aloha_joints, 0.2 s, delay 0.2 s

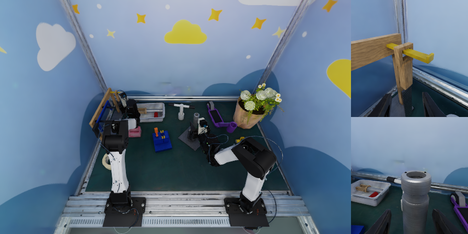R joints 38 105 36 75 20 -3, 401 -70 190, 95 29 9, 29 -96 1, 54. L joints 0 128 81 43 -41 -3, 591 422 176, 74 67 -5, 67 -74 0, 44. Camera -142 54 870, 65 0 -76, 0 -100 0
[0.009, 2.241, 1.415, 0.748, -0.724, -0.049, 0.47, 0.656, 1.837, 0.623, 1.309, 0.353, -0.046, 0.58]

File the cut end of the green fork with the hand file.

[0.009, 2.241, 1.415, 0.748, -0.724, -0.049, 0.48, 0.645, 1.873, 0.650, 1.310, 0.347, -0.051, 0.58]
